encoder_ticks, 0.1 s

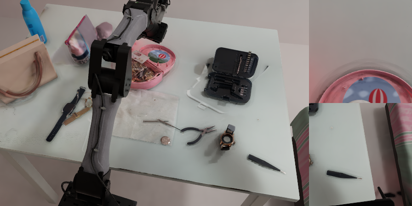R joints -14 75 98 -85 -6 -11, 266 -274 302, 46 0 -89, -2 -100 -1, 92. L joints 2 138 129 -46 6 10, 608 241 105, 56 -8 -82, -16 -99 -2, 33. Camera -188 -3 843, 55 18 -81, 30 -95 -1
1887,2905,3160,1077,1982,1919,92,2076,3624,3521,1525,2116,2161,33

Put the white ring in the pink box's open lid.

1887,2905,3160,1077,1982,1919,92,2070,3706,3545,1529,2113,2157,28
